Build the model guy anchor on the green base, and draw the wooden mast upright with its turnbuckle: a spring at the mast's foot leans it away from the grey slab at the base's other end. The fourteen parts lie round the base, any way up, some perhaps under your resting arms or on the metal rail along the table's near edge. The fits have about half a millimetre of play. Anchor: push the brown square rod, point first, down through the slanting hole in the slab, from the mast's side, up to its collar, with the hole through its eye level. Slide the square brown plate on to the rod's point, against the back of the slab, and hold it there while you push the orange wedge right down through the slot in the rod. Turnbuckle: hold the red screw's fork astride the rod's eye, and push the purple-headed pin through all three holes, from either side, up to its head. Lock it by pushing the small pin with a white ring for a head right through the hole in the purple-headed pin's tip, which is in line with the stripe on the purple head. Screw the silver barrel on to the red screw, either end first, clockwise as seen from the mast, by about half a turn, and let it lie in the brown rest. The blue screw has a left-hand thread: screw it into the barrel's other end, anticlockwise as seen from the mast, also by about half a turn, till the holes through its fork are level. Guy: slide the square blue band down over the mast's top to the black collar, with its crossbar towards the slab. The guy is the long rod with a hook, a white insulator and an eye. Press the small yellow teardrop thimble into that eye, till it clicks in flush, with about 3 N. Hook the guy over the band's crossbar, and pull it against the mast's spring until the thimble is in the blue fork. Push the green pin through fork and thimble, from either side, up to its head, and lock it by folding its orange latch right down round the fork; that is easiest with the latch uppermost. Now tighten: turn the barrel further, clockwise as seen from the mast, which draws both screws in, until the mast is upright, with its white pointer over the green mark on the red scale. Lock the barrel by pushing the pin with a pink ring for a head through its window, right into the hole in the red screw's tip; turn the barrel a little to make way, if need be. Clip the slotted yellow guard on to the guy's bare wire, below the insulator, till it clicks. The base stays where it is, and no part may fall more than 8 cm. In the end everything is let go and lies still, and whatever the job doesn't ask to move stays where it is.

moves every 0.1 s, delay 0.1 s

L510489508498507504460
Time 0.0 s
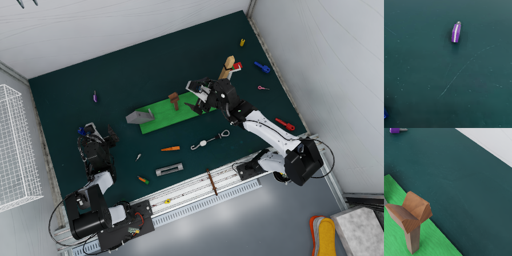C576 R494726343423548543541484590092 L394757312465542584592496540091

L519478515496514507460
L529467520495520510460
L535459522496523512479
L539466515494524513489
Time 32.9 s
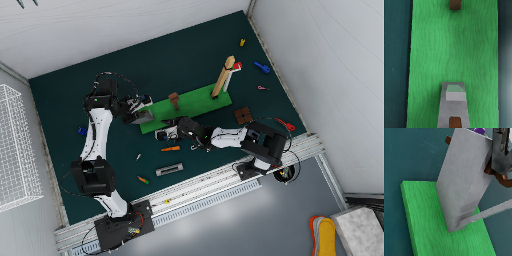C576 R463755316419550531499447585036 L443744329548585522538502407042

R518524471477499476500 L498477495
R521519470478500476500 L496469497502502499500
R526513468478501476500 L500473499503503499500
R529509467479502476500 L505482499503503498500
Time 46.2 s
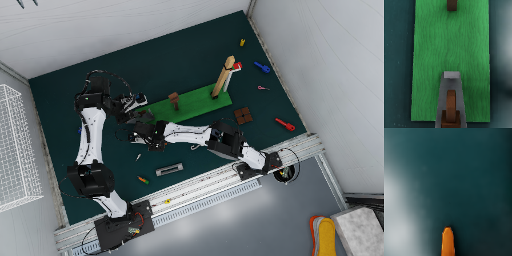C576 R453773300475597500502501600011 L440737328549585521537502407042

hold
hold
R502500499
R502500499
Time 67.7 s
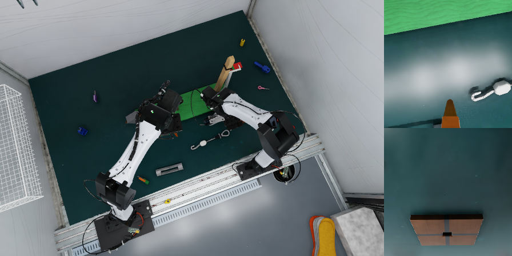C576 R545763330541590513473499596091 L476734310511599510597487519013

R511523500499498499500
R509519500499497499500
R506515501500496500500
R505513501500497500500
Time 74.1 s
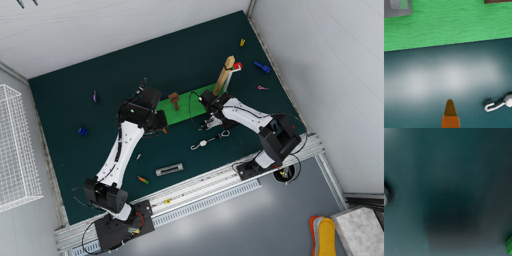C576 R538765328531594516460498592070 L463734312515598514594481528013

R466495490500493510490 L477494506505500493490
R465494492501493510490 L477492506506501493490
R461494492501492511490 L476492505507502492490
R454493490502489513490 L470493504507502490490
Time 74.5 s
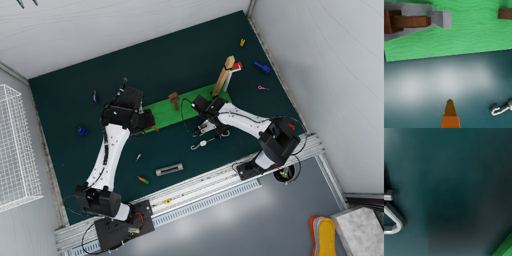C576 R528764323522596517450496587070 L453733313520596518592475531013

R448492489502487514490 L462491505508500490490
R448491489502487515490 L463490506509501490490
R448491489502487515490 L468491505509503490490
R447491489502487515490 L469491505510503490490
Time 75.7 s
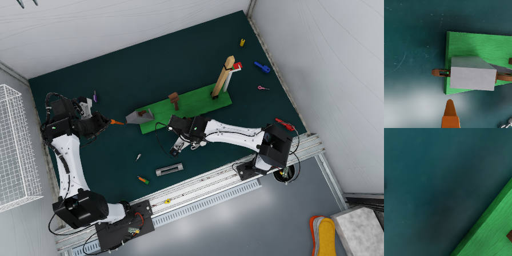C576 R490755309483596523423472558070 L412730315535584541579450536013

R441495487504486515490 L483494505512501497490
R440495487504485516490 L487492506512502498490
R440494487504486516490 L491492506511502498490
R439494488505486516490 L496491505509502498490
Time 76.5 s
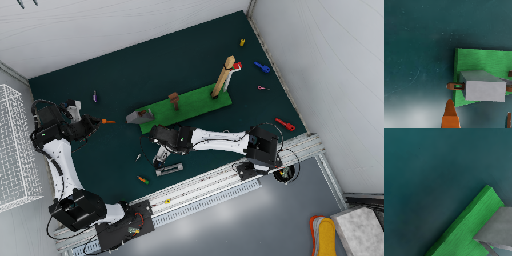C576 R464753300458588522418453532070 L404731315535580549576445534013

R436493491506487519490 L502492504506503499490
R435494493507487521490 L502493504505503499490
R434494494508486522490 L502493504505503499490
R437494496507487521490 L502493503505503499490
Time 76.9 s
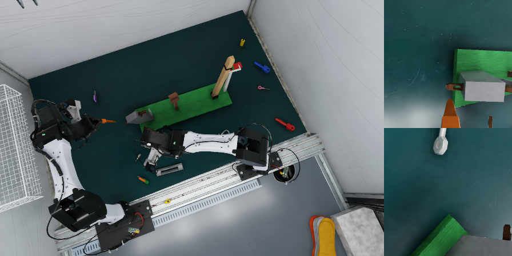C576 R450753298446581521421442520070 L404731315535579550577445533013

R436496499508487522490 L502493503505503499490
R435497503509487523490 L502493504505502499490
R441496503508488522490 L502493503505502498490
R444500510509489523490 L502493503505502498490
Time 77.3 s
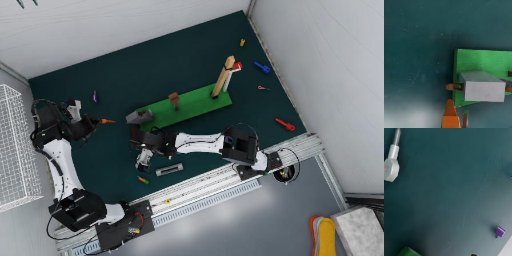C576 R436756298434573519427432506070 L404731315535579550577445533013

R447500515510489524490 L502493503505502498490
R450499518510490524490 L502493503505502499490
R459498523510492522490 L502493503504502499490
R467494523509493520490 L502493503504502499490
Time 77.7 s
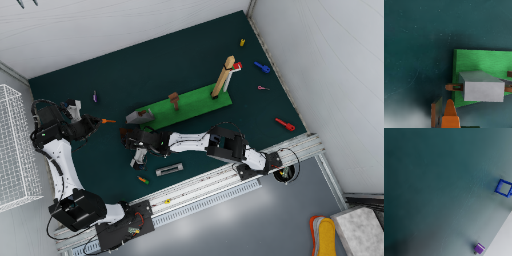C576 R426763301425564516435424494070 L404731315535579550577445533013

R472490520508494519490 L502494503504502499490
R475489517506495518490 L502493503504502499490
R478489511505496515490 L502493503504502499490
R482489509503496513490 L502493503504502499490
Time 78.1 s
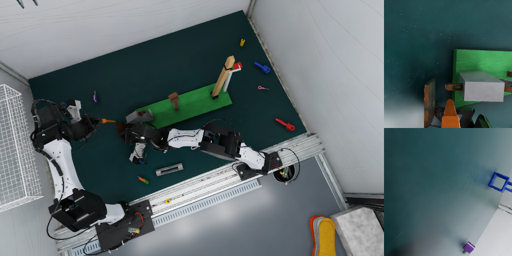C576 R422765307419556516442420487070 L404731315535579550577445533013

R486488509502497511490 L502494503504502499490
R488488511502498511490 L502494503504502499490
R490490512502499510490 L501494503504502499490
R491491512502499510490 L501494503504502499490
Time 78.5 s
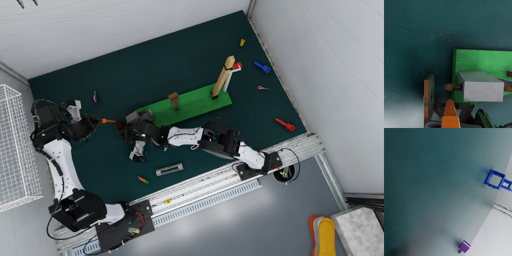C576 R421764309417554516444419485070 L404731315536579550577445533013

R492492510501499509490 L501494503504502499490
R491493507501499509490 L501494503504502499490
R491494505501499508490 L501494503504502499490
R491494503501498508490 L501494503504502499490
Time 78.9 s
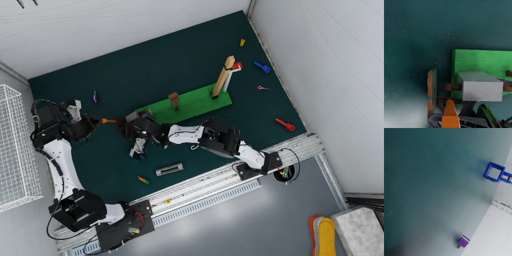C576 R422763311417553516445418485070 L404730315536579550576444532013

R491494502501498508490 L501494503504502499490
R491494503501499508490 L500495503503501500490
R491494503501499508490 L500496502
R491494503501499508490 L499496502
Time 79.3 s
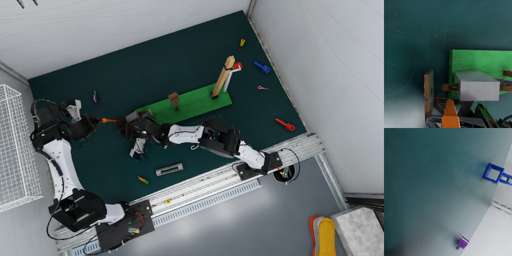C576 R422763311416553515445418484070 L405730315537577551576443531013

R491494503501499508490 L500496502
R491494503501500508490 L500497501
R491494504501500508490 L500497501
R492495504501500507490 L500497501
R492497503501500506490 L500497501
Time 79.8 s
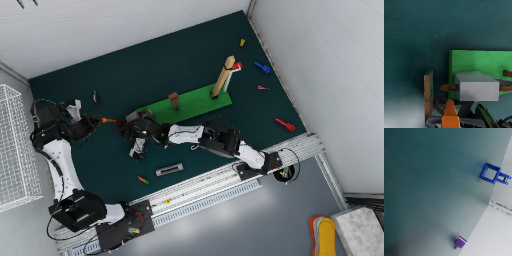C576 R421763311416552515446417484070 L405730315537577551576443531013

R493497503501500506490 L500498501
R493497503501500506490 L500498501
R493497503501500506490 L500498501
R493497503501500506490 L500498501
R493497503501500506490 L500498501
R493497503500500506490 L500498501
R495496502500500505490 L500498501
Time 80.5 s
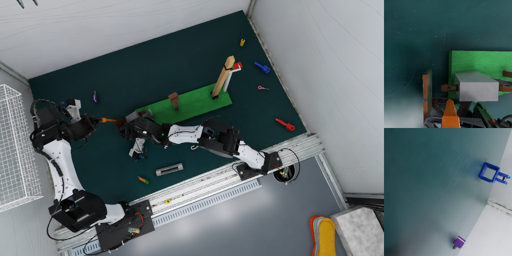C576 R420763312415550515448416483070 L405729315537577552577443530013

R496494501500500504490 L500498501
R497493501500500504490 L500498501
R497494500
R498495500
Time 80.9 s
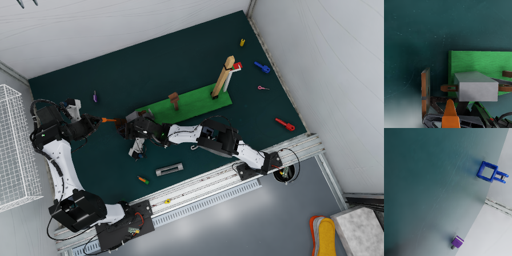C576 R420763312414549515449415483070 L405729316537577552576443530013

R498496500
R498497500
R498497500
R499497500
R499497500
R499497500
R501500502
R503502504
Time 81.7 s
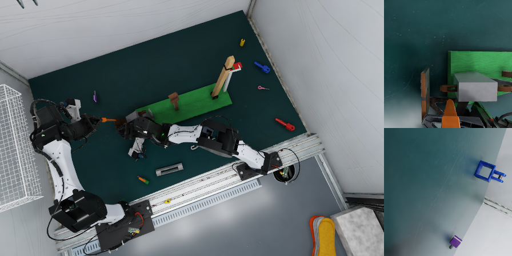C576 R419762312413548515450415483070 L405729316537577552577443530013

R504503504500501502490
R506501504
R506498502
R504496501
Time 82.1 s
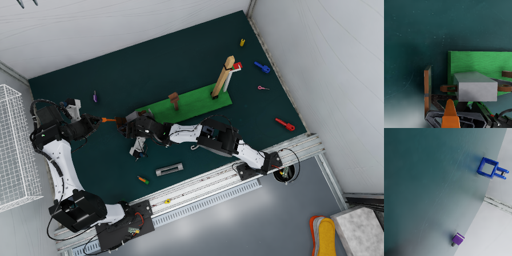C576 R421764313413547516450415483070 L405729316537577552577443530013

R505491501
R505486502
R504486502
R503485501
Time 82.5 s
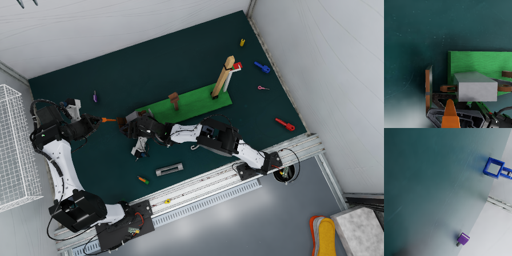C576 R422765314413548515450415484070 L405729316537577552577443530013

R503485501
R503485502
R503485502
R503485501
R503485501
R503485502
R503485501
R503485501
R503485502
R503485502
R503485502
R503486501
R503485501
R503486502
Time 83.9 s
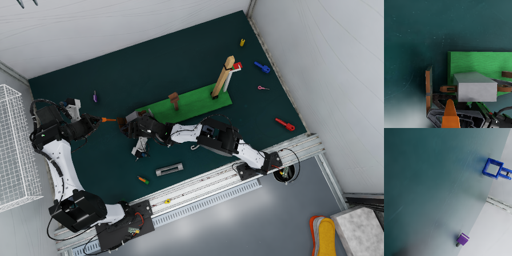C576 R422765313413547515451415484070 L405729316537577552577443530013

R502486502
R502486502
R501486502
R502486502
R501486503
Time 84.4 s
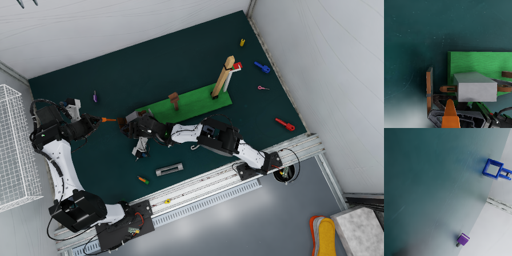C576 R423765313413548515450415484070 L405729316537577552577443530013

R501487503
R500487503
R500487503
R500488502
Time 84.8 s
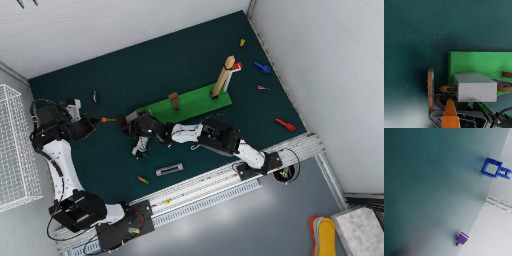C576 R423765313413547515451415484070 L405729316537577552577443530013

R500488502
R500488501
R500488501
R500488501
R500488501
R500488501
R499489501
R499493501
R500498501
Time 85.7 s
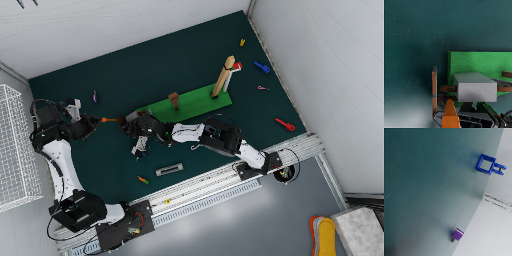C576 R423762314413546516452414484070 L405729316537577552577443530013

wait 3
R501500500
R503498500
R505497501
R506495501
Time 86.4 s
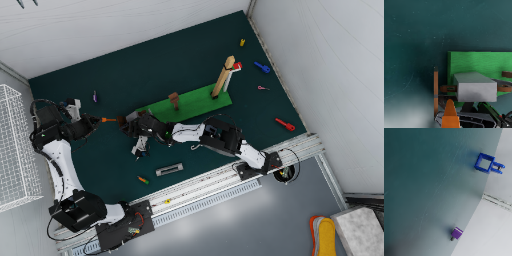C576 R423761314413546516451414484070 L405729316537577552577443530013

R504495501
R501497500
R500498499
R499498499
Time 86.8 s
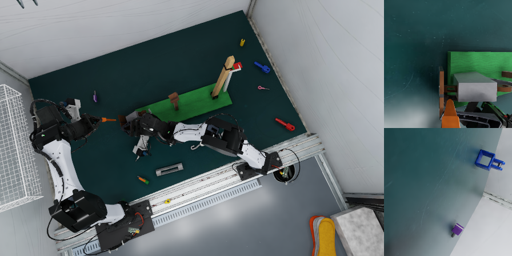C576 R425761315413547516451414484070 L405729316537577552577443530013

R499499499
R499499499
R499498499
R499498499
R499498498
R499498499
R499498499
R499498499
R499498499
R499498499
R499498499
R499498499
R499498499
R499499499
R499498499
R499498499
hold
R499499499
R499499499
hold
R499498499
R502497500
R504495501
R504496501
R505494501
R505494500
R506493501
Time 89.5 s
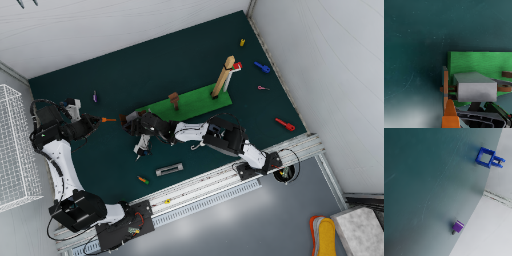C576 R426760315413547517451415484070 L405729316537577552577443530013

R507493501
R504494501
R504494500
R504494500
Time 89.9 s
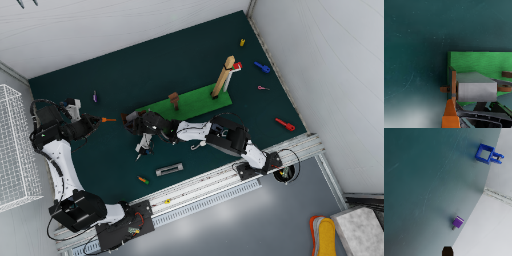C576 R428758316413547517450415484070 L405729316537577552577443530013

R504495500
R502496500
R500497499
R500497499
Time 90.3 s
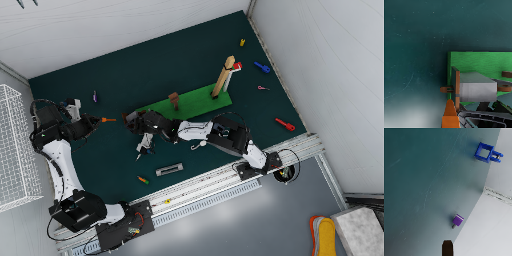C576 R430758316413547517450415484070 L405729316537577552577443530013

R500497499
R500497499
R500497499
R500497499
R500497499
R500497499 L503506501
R499497499 L505511502
R499497499 L507514502
R500497499 L507516500
R500497499 L508515500
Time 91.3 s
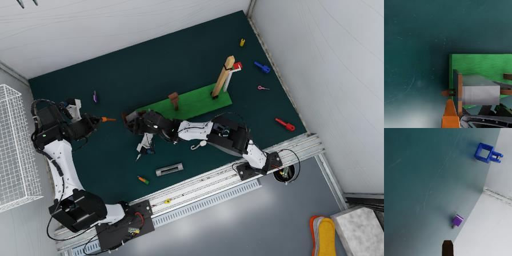C576 R430758316413547516450415484070 L405731316537576553577443529013

R499497499 L506511500
R499497499 L506510500
R500497499 L506511500
R499497499 L507513500499500500490
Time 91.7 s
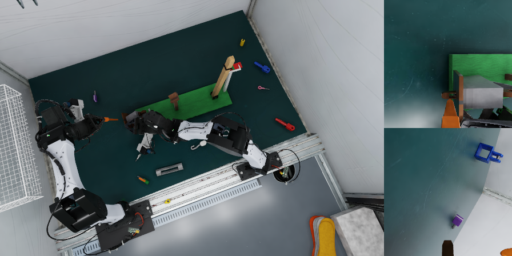C576 R430758316413547516450415484070 L406733317537576553577443529013

R499497499 L506512499
R499497499 L504509498
R499497499 L503507498
R499497499 L503507497
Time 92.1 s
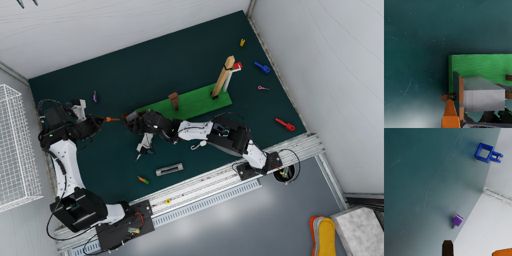C576 R430758316413547516450415484070 L407734318537576554577443528013

R500497499 L503507497
R499497499 L504507496
R499497499 L503506497
R499497499 L502505498
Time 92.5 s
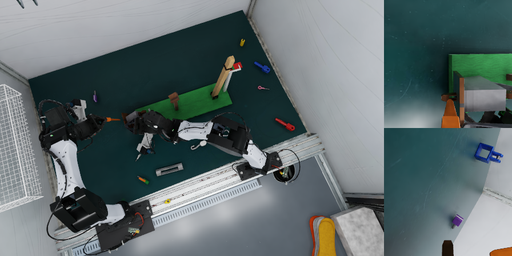C576 R430758316413547516450415484070 L407735317537576554577442528013

R500497499 L502504498
R499497499 L502504498
R500497499 L502505497
R500497499 L502504497
R499497499 L501504497
R499497499 L501504498
R500497499 L501504498
R500497499 L501504498
R499497499 L501504498
R499497499 L501504498
R499497499 L501504498
R500497499 L501503498
R499498499 L501502499
R499497499
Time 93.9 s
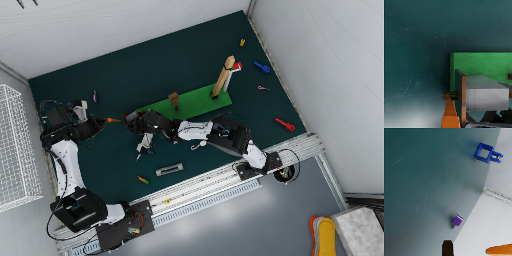C576 R430758316413547516450415484070 L408736317537577553577443529013

R499497499
R499497499
R499497499
R499497499 L503499499
R499497499 L507499499500501499490
R500497499 L508503500
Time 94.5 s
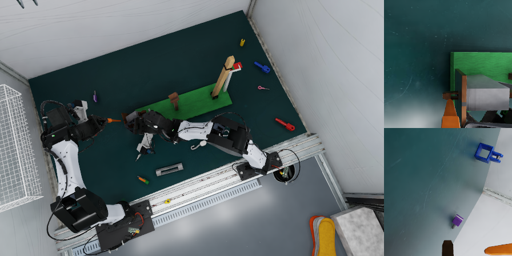C576 R430758316413547516450415484070 L408736317537577553577443529013

R499497499 L508506501
R499497499 L506508502
R500497499 L505507503
R499497499 L503505504
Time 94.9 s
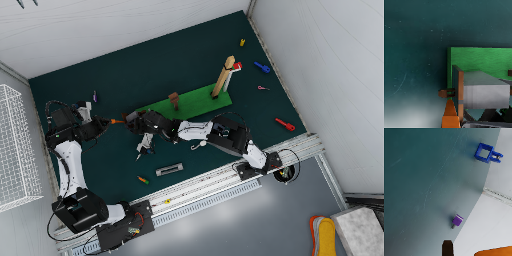C576 R430758316413547516450415484070 L411738317538577551576442529013

R499497499 L503505504
R500497499 L503506503
R500497499 L502505503
R499497499 L501503503
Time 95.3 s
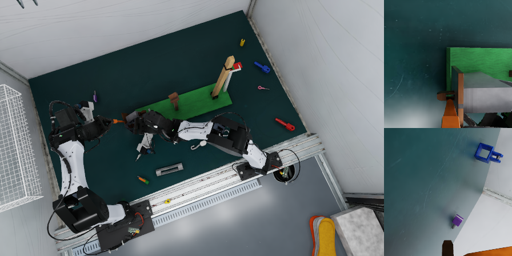C576 R430758316413547516450415484070 L412740317538577552576442529013

R499497499 L499500503
R499497499 L499499502
R499497499
R499497499
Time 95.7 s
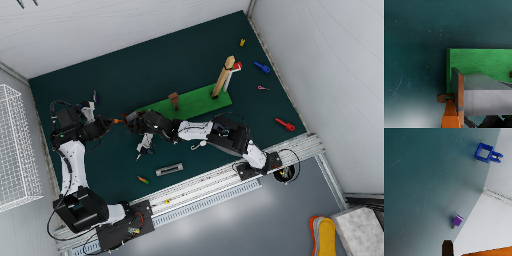C576 R430758316413547516451415484070 L413741318538576552576442529013

R499497499
R499497499
R499497499
R499497499 L501501501
R499497499 L502502501
R499497499 L502502500
R499497499 L501502500
R499497499
R499497499
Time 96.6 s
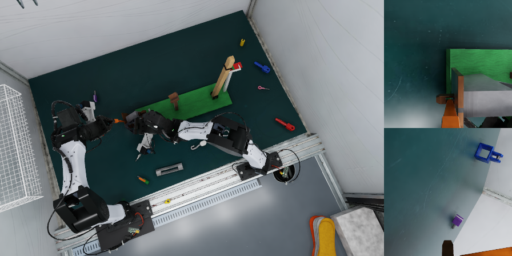C576 R430758316413547516451415484070 L413741318538576552576442529013

R499497499
R499497499
R499497499
R499497499
R499497499 L501502500
R499497499 L501503500
R499497499 L502503501
R499497499 L503503502
R499497499 L502502502
R499497499 L501501501
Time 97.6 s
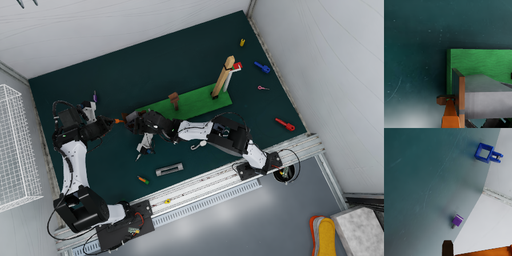C576 R430758316413547516451415484070 L414742318538576552576442529013

R500497499
R499497499
R499497499
R499497499
R499497499
R499497499
R499497499 L502503501
R500497499 L503506502
R499497499 L504506502
R499497499 L504507502
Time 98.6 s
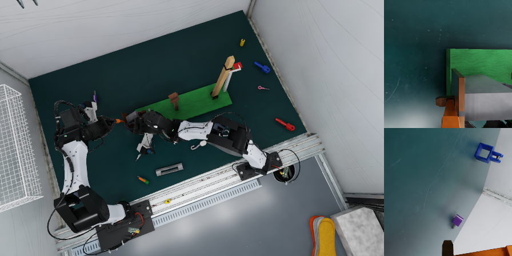C576 R430758316413547516451415484070 L414743318538576552577442529013

R499497499 L504507502
R499497499 L504507502
R499497499 L504507502
R499497499 L504508502
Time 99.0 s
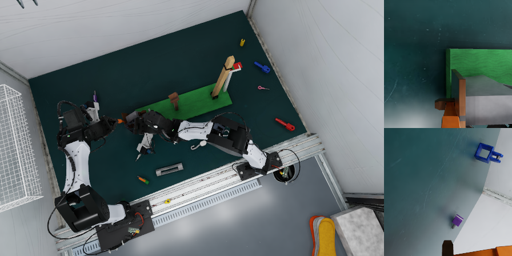C576 R430758316413547516451415484070 L416745319538576552577442528013

R499497499 L504507502
R499497499 L504508502
R499497499 L505508502
R499497499 L504508502
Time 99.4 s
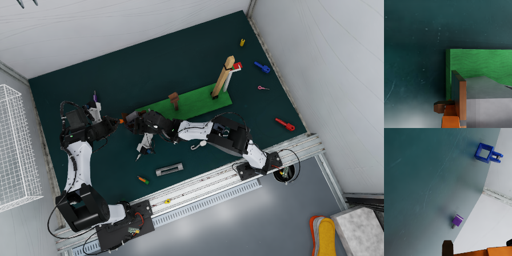C576 R430758316413547516451415484070 L417746319537576553577443528013

R499497499 L503506502
R499497499 L502505501
R499497499 L502505501
R499497499 L502505501
R499497499 L502505501
R499497499 L502505501
R499497499 L502505501
R499497499 L502505501
R499497499 L502504501
R499497499 L502504501
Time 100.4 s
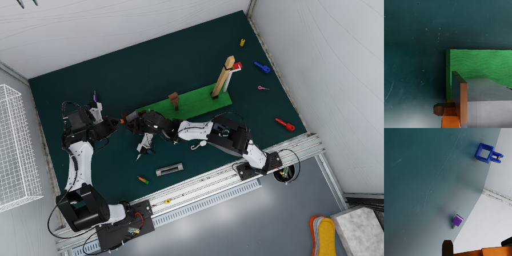C576 R430758316413547517450415483070 L417747319537576553577443529013

R499497499 L502504501
R499497499 L501504501
R499497499 L501503501
R499497499 L501504501
R499497499 L501503501
R499497499 L501504501
R499497499 L501503501
R499497499 L502504501
R499497499 L502504501
R499497499 L501503501
R499497499 L501503501
R499497499 L501503501
R499497499 L501504501
R499497499 L501503501
R499497499 L501503501
R499497499 L502503501
R499497499 L501503501
R499497499 L501503501
R499497499 L501503501
R499497499 L501503501
R499497499 L501503501
R499497499 L501503501
R499497499 L504507497497501499490
R499497499 L507510493495501498490
R499497499 L509513489493502497490
R499497499 L512517485490502496490
R499497499499500502522 L515520481488503495490
R499497499499500502522 L517523478486503494490
R499497499499500502520 L520527474484503493490
R500503500 L522530470482504492490
